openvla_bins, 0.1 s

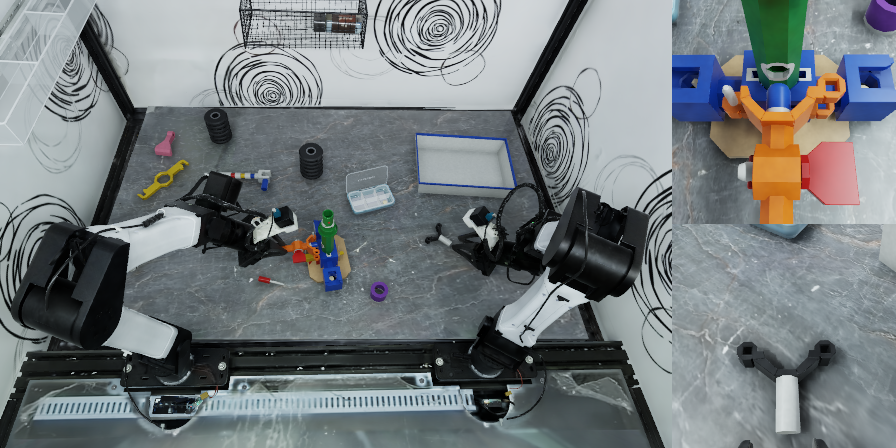R 291 47 955, -68 -15 72, 62 -64 45, 29. L -120 52 879, 68 27 68, 18 84 -51, 13. Camera 860, 3 -53 -85

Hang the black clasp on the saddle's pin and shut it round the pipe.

126 128 130 128 128 128 79 128 128 128 128 128 128 0
